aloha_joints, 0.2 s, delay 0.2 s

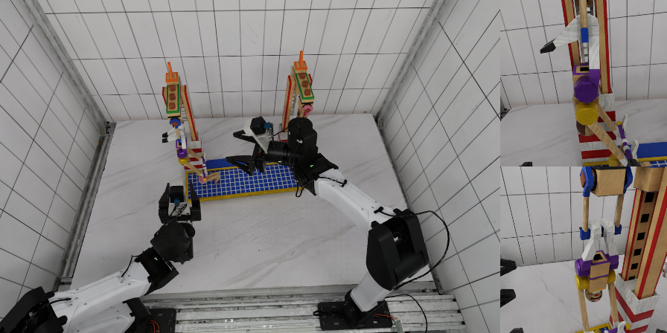R joints 26 96 74 13 -49 -8, 379 21 308, 25 96 -11, 97 -25 3, 79. L joints -49 62 23 40 -55 7, 300 171 242, 100 10 1, 10 -99 -10, 53. Camera -99 -2 933, 55 -2 -83, -4 -100 0
[-0.847, 1.080, 0.403, 0.696, -0.957, 0.114, 0.57, 0.455, 1.677, 1.297, 0.232, -0.852, -0.148, 0.84]

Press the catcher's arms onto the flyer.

[-0.847, 1.080, 0.403, 0.696, -0.957, 0.114, 0.58, 0.443, 1.645, 1.228, 0.289, -0.821, -0.120, 0.85]
